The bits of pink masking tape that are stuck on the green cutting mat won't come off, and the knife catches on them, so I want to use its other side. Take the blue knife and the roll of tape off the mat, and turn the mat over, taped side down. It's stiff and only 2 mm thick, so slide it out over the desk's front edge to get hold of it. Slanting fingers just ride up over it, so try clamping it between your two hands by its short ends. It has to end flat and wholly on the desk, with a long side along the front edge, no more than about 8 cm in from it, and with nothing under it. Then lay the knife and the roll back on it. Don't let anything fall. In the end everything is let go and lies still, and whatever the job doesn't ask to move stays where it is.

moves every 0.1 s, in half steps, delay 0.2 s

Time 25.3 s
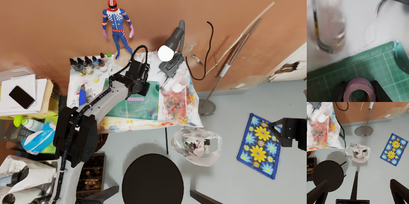C565 R593600280498588548600502501094 L485677350520588543591500459041

L444390463502488498490
L428420457502486498490
L413456452500482500490
L398478443498478502490
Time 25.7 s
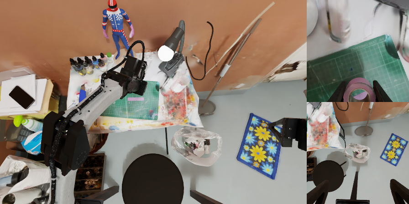C565 R593600280498588548600502501094 L482666346519588544592500460041

L424470470506482499490
L430454481513482498490
L428446481517482497490
L412450468514480499490
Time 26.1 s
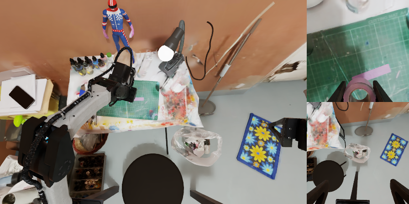C565 R593600280498588548600502501094 L470668336514591539595499468041

L426452481514482499490
L426454483514482499490
L425460476514482499490
L412466460512480500490
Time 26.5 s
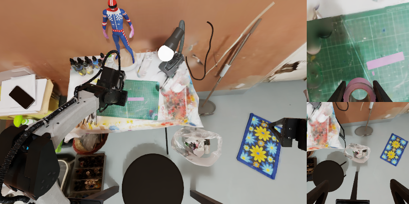C565 R593600280498588548600502501094 L460666331512590542597499476041

L426462472512482500490
L427460477514482500490
L426462472514482500490
L412468460510480500490
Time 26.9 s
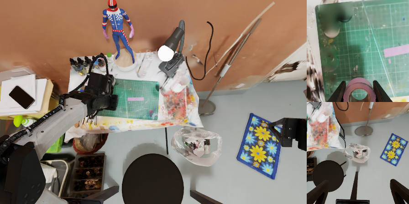C565 R593600280498588548600502501094 L450666326508590543599499483042

L428468471510484502490
L430468471512484502490
L427472465512484502490
L415476452510482502490
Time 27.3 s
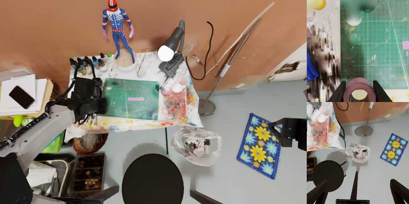C565 R593600280498588548600502501094 L439665321505590544600499492042

L427472467510486502490
L430474469510486502490
L431480463510488502490
L422484449508486503490
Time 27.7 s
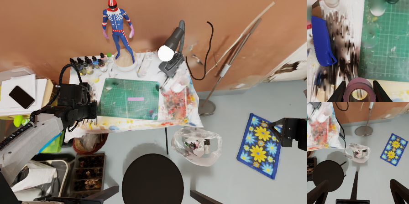C565 R593600280498588548600502501094 L428665315500590544600499502042

L427500454508488503490
L443514467509494504490
L467514480509500504490
L482518489510504502490
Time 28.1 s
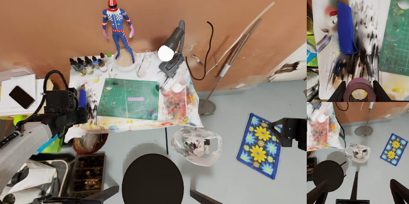C565 R593600280498588548600502501094 L418667309496590544599499511042

L490518498512504502490
L494522499510504502490
L494526497506504501490
L494528497
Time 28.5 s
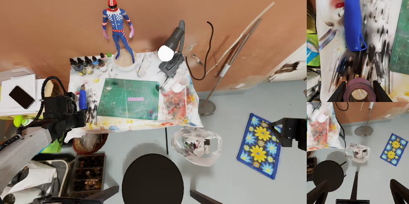C565 R593600280498588548600502501094 L415671307494589546599500512042

L495528493
L496520491
L496518491
L496518491
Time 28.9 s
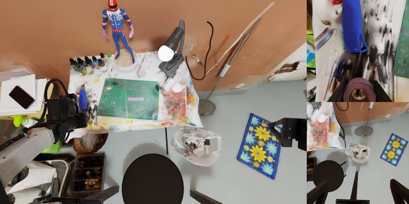C565 R593600280498588548600502501094 L415674308494588547599500512042

L496522489
L494526487
L496520487
L496514487
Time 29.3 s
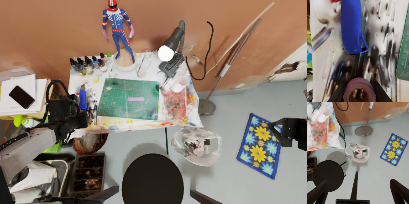C565 R593600280498588548600502501094 L415677308494588547599500512042

L495512485
L495512485
L495512483
L495512483
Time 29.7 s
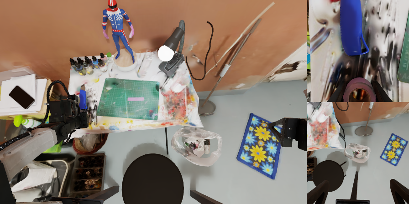C565 R593600280498588548600502501094 L415677309494587548599500512042

L495512481
L495512481
L495512481
L495512481
L495512481
L497512481
L500512480494502499490
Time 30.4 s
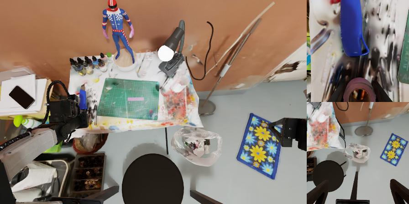C565 R593600280498588548600502501094 L415677309494587550599500511042

L500512480494502499490
L500512480494502499490
R500500500500500500472 L500512480494502499525
R500500500500500500472 L500512480494502499525
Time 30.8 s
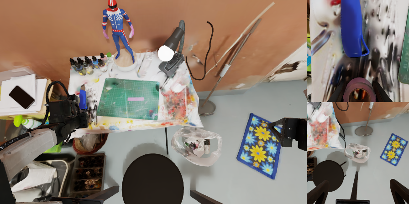C565 R593600280498588548600502501094 L415677309494586550599500511042

R500500500500500500485 L500512478492502499517
L506512479492504499500
L508512479492504499500
L508512479492504499500
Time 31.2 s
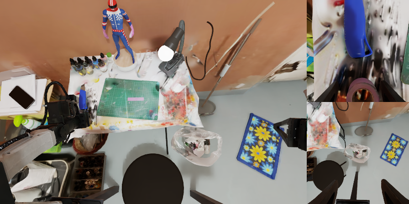C565 R593600280498588548600502501067 L414677309494586551599500512065

R478516510 L508498479492502499500
R456534521498502502500 L508484479492502499500
R438548530495502503500 L508472479492502499500
R457532527500506500500 L508468479492502499500
R462528532504510501500 L506456487494502499500
R459534537504512501500 L505442497
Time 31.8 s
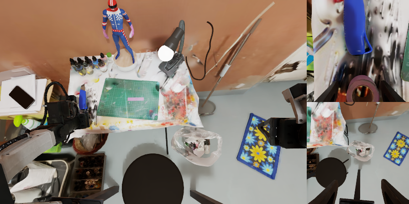C565 R583607282494590543600504505067 L414677307494588548599500511065

R446546541500512500500 L505430507
R459536535502512500500 L504432513506502501500
R460540540500512500500 L507436516506502501500
R458544541500512500500 L510440514
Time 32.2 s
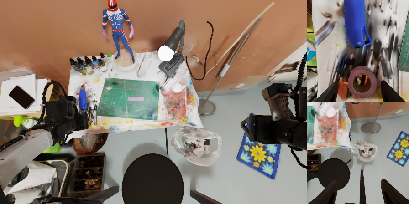C565 R575612285494590543600505504067 L414674305495589545599500511065

R443552545500510500500 L509436516
R457544537500510500500 L509438516508502501500
R459542537500512500504 L515440521504504499500
R456540539502512500500 L518446522500504498500
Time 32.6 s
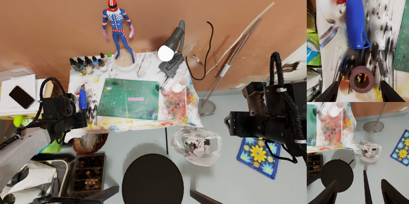C565 R566619289493591541600506503067 L414671306495589544599500511065

R442550542500510500500 L521446528498506498500
R455546535500508500500 L523460520496506497500
R455546535500508500500 L526476515491508494500
R453546536500510500500 L532490516487508494500
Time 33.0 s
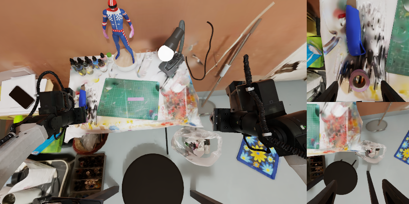C565 R556626294493592539600507501070 L415664311495589546600500510065

R440552540500508500500 L535490522485510493500
R453544534500508500500 L533488518489508494500
R455540537502508500500 L533488518489508494505
R450538540502510500500 L535490519487508494505
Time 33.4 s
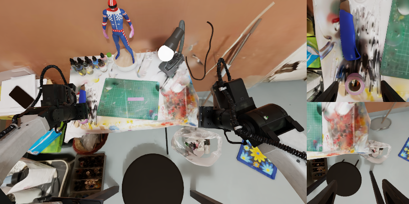C565 R548634298492593536600508500070 L418664314498591541600499507065

R437546544500508500500 L540490527487510494500
R448534540502506500500 L535490520489508494500
R448528541506508501500 L534490516487508494500
R445526545506508503500 L536492517485508493500
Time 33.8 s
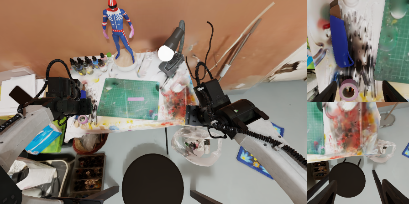C565 R541641301493594533600508499070 L421665318501593537600498504070

R432534551506508503500 L539492523485510491500
R446532541504506501500 L536492515487508494500
R447534537502506500505 L537492511487508494500
R444532541502506500505 L538492513485508493500
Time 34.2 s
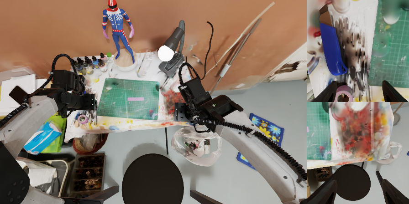C565 R532647306492594533599510497070 L424665322504594533600496501070

R433540547504506503500 L541492520483510493500
R449536536502506500500 L536494513485508493500
R449540534500506500500 L535494506485508493505
R446538539502506500500 L537494507483510493505
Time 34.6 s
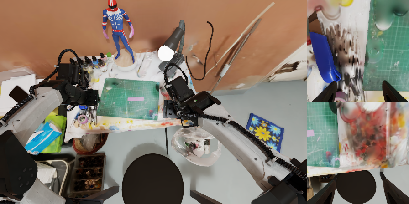C565 R522654311491595531599511496074 L428665328507596528600493498070

R435544545500506502500 L540494515481510493500
R450540532 L537494509485510493500
R455542537 L536502500483510493500
R457540545 L535510496481510495500
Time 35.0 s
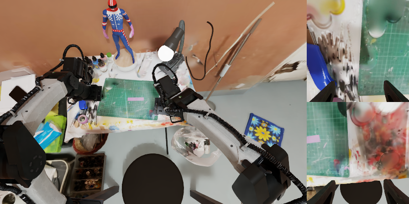C565 R513660317490594531599513495074 L431666332510597524600491496074

R467532539 L531508499485510495500
R470542531497502495500 L528514493489508496500
R475544524493502493500 L523514486491506496500
R474542530493502493500 L520512489492504497500
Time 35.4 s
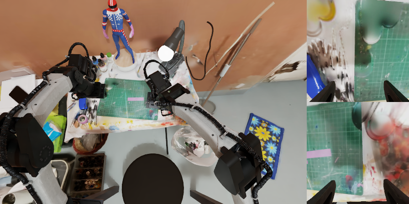C565 R507663324488593534599515494074 L433668334511597520599490494074

R488548512494502491500 L520524489492504497500
R504554491490502490500 L519534487492504497500
R511556482490502490500 L519538487492504497500
R509558481492502490500 L520536491494504497500
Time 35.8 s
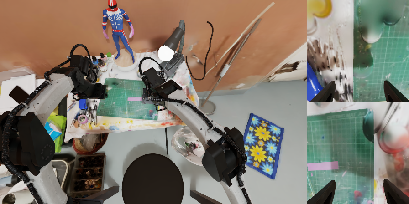C565 R502667331486593535598517494074 L433670333512598518599489494074

R509562483492502490500 L519530495496504497500
R504550489495502493500 L519520497
R501546496497502493500 L519518497
R501546496497502493500 L519520497
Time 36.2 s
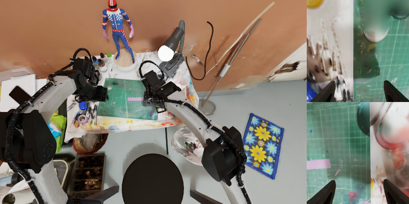C565 R503671329489594532599514494074 L433675332512598516599489494074

R501550494497502493500 L519526495
R503552494497502493500 L518528493496504497500
R503548494497502493500 L518522493
R503542494497500493500 L518520493
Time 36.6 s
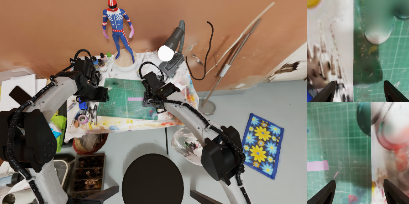C565 R503672329489594532599514493074 L433677333512598516599489494074

R503538494497500493500 L518520493
R503536492497500493500 L519520493
R503536492497502493500 L518520493
R504536491497500493500 L518520493
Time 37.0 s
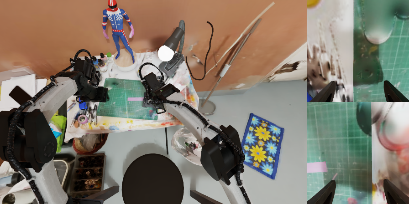C565 R503674329488594533599515493074 L433677333512598516599489494074

R503534492497500493500 L518520493
R505534493497500493500 L518520493
R503534492497500493500 L518520493
R503534492497500493500 L519520493
R503534492497502493500 L519520493
R503534492497502493500 L518520493
R503534492497500493500 L518520493
R505532493497500493500 L518520493
R503534492497500493500 L519520493
R503532492497500493500 L519520493
R503534492497500493500 L518520493
R503534492497500493500 L519520493
R505534493497502493500 L518520493
R503534492497500493500 L518520493
R503534492497500493500 L519520493
R505532493497500493500 L519520493
R503534492497500493500 L518520493
R503534492497500493500 L518520493
R503534492497500493500 L518520493
R491530494497500493500 L534520492
R476528498497500493500 L546518490
R464526500497500495500 L561516491
